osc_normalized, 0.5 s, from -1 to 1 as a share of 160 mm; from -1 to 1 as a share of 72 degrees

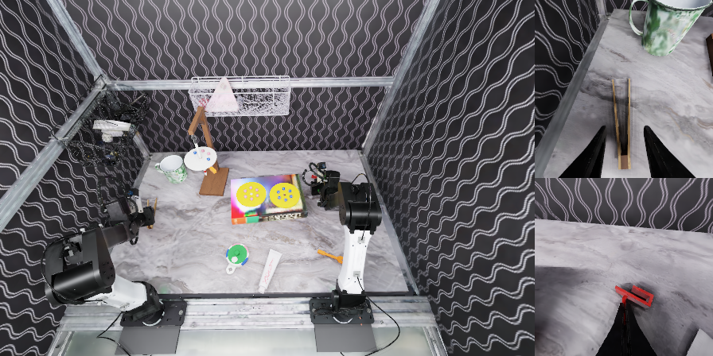R 542 -300 14, 85 14 -50, 16 -99 -1, 4. L 352 426 61, 72 13 -68, 18 -98 0, 45. Camera -126 -70 867, 63 0 -78, -1 -100 -1

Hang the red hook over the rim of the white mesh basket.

[-0.237, -0.043, 0.193, 0.034, 0.159, 0.022, 1.00, 0.000, 0.000, 0.000, 0.000, 0.000, 0.000, 0.01]
